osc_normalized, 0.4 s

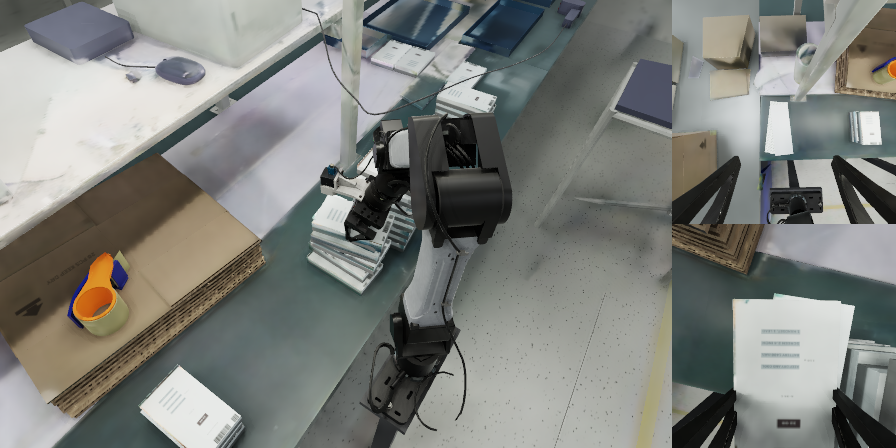R 238 -505 141, 37 8 -92, 23 -97 1, 84. L 275 357 422, 50 -2 -87, -2 -100 1, 94. Camera -44 -4 834, 35 -53 -77, -82 -57 1

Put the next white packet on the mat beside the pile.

[-0.028, -0.002, 0.110, 0.003, 0.004, 0.001, -0.64, 0.000, 0.000, 0.000, 0.000, 0.000, 0.000, -1.00]
